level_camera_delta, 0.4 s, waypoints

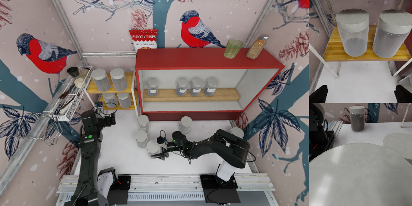R -8 782 288, -95 31 0, 1 4 100, 80. L -291 626 443, -1 44 90, 100 0 1, 92. Camera 883, 0 76 65, 100 0 0

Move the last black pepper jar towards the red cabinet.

R527486543504550505494 L500500500500499500500
